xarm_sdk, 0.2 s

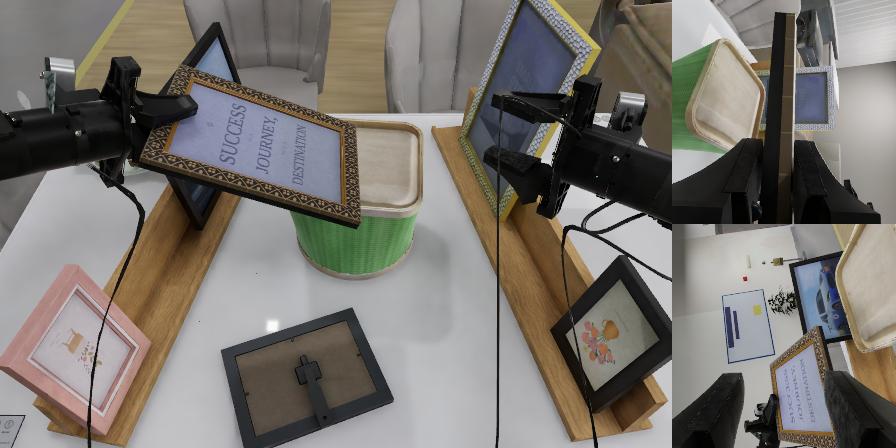R 447 -173 361, 69 72 -12, -18 0 -98, 50. L 465 181 367, 67 -67 -32, 4 -40 92, 15. Camera 3 6 706, 67 1 -75, 0 -100 -1
right.set_servo_cartesian([447.0, -173.3, 360.5, -97.1, 7.5, -44.6])
right.set_gripper_position(508)
left.set_servo_cartesian([465.0, 181.0, 367.1, 109.2, -13.7, 40.1])
left.set_gripper_position(148)

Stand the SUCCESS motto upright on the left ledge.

right.set_servo_cartesian([448.0, -173.2, 358.6, -96.9, 8.5, -44.5])
right.set_gripper_position(515)
left.set_servo_cartesian([468.7, 215.8, 377.3, 113.3, -22.5, 40.6])
left.set_gripper_position(0)
